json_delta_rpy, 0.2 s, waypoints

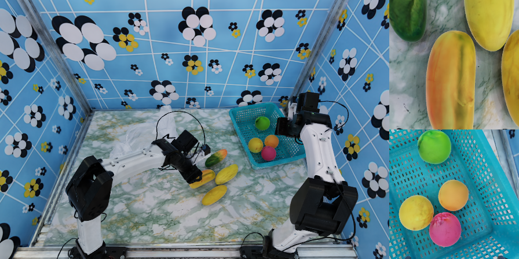R 407 -405 233, 55 -11 -83, -19 -98 0, 61. L 292 -41 96, 11 -42 -90, -85 -51 13, 69. Camera -117 -46 879, 63 1 -77, 0 -100 -1

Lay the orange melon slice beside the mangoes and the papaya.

{"right": {"position": {"x": 0.1, "y": 0.0, "z": 0.0}}, "left": {"position": {"x": -47.4, "y": 52.3, "z": 60.2}, "rotation": {"roll": -0.4, "pitch": -0.4, "yaw": -0.9}, "grip": 0.75}}
